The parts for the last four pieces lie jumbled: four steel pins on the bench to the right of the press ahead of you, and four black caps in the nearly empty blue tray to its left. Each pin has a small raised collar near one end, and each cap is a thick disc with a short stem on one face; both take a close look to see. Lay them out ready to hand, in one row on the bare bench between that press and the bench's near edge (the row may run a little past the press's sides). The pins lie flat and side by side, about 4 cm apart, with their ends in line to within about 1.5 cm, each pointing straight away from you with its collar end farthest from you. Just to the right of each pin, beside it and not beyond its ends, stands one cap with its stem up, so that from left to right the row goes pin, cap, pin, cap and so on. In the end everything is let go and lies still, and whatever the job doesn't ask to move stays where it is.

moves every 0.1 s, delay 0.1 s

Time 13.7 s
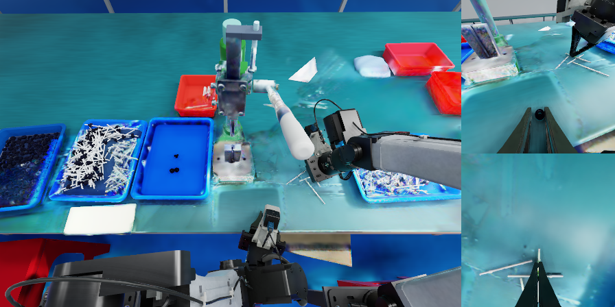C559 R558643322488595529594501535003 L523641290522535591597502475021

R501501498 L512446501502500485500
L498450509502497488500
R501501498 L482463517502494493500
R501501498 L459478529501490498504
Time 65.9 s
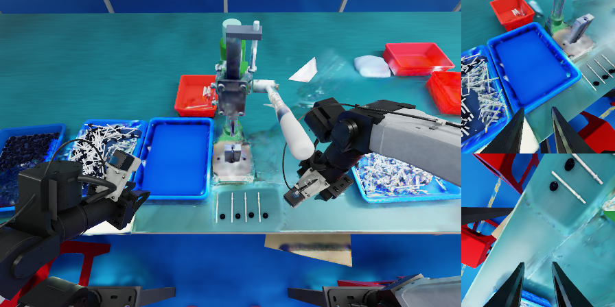C559 R549627300490599492441501580042 L447618297535572561587500451042

R497500490495501506500
R497500491496500503500
R498500492497500502500
R499500493497501502500
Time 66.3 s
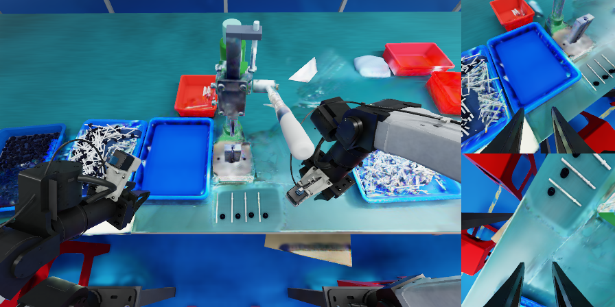C559 R549627300485598489442500581042 L447618297535572561587500451042

R499500493497501502500
R500500494
R501499496
R501499498
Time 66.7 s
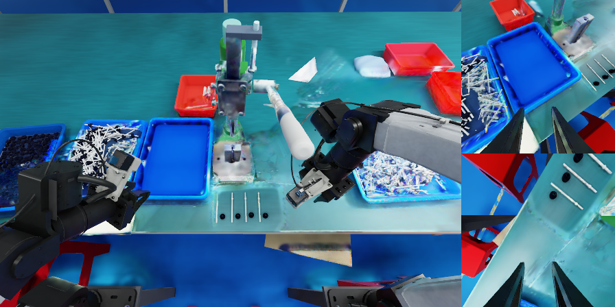C559 R548627298483598487442501581042 L447618297535572561587500451042

hold
hold
hold
hold
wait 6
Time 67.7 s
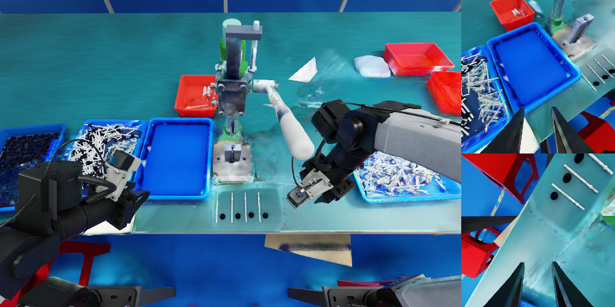C559 R549627298483598486442502582042 L447618297535572561587500451042

hold
hold
hold
hold
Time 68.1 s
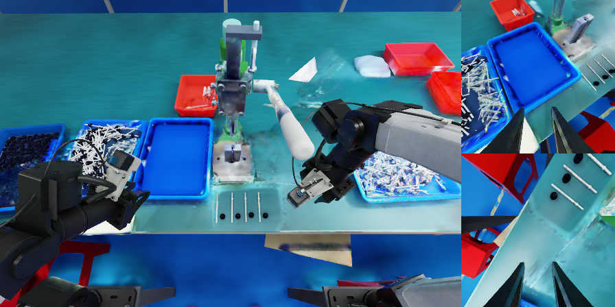C559 R549627298483598487442501582042 L447618297535572561587500451042

done
